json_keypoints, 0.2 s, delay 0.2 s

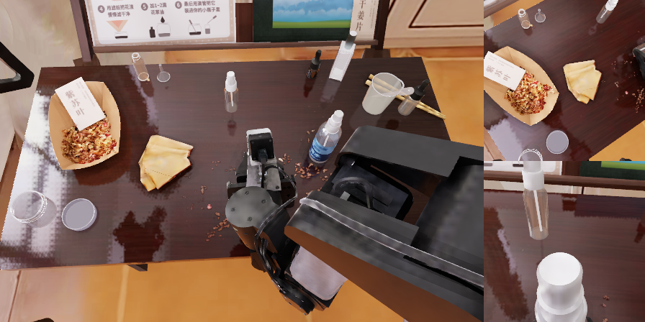R 299 -39 29, 94 7 -33, 8 -100 3, 25. L 278 228 293, 37 -33 -87, -50 -86 11, 74. Camera 49 -2 551, 42 -2 -91, -3 -100 2
{"right": {"points": [186.2, -47.2, 68.7, 297.3, -16.8, 28.3, 301.0, -61.4, 29.8]}, "left": {"points": [234.0, 267.6, 396.9, 254.7, 188.2, 297.6, 302.1, 268.7, 287.5]}}

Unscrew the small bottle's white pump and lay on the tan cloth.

{"right": {"points": [178.3, -67.4, 127.9, 254.8, -6.9, 56.0, 273.6, -34.8, 60.6]}, "left": {"points": [259.7, 237.7, 334.0, 245.8, 133.4, 267.0, 309.5, 154.5, 255.6]}}
